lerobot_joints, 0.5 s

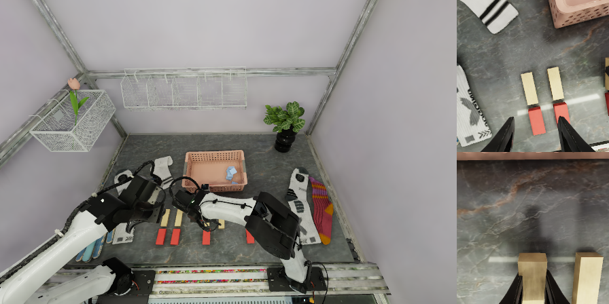R joints 62 116 81 -48 16 61, 230 28 29, 29 -1 -96, 0 -100 1, 24. L joints -30 61 50 -57 -6 -16, 211 203 133, 36 -9 -93, -22 -97 0, 48. Camera -50 -63 790, 64 -1 -77, -2 -100 0
{"right_j1.pos": 62.0, "right_j2.pos": 115.8, "right_j3.pos": 81.2, "right_j4.pos": -47.6, "right_j5.pos": 15.8, "right_j6.pos": 60.8, "right_grip.pos": 25, "left_j1.pos": -29.8, "left_j2.pos": 60.7, "left_j3.pos": 49.6, "left_j4.pos": -57.1, "left_j5.pos": -5.8, "left_j6.pos": -15.8, "left_grip.pos": 51}

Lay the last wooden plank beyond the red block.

{"right_j1.pos": 62.0, "right_j2.pos": 115.8, "right_j3.pos": 81.0, "right_j4.pos": -47.4, "right_j5.pos": 15.7, "right_j6.pos": 60.8, "right_grip.pos": 46, "left_j1.pos": -29.8, "left_j2.pos": 60.7, "left_j3.pos": 49.6, "left_j4.pos": -57.1, "left_j5.pos": -5.8, "left_j6.pos": -15.8, "left_grip.pos": 51}
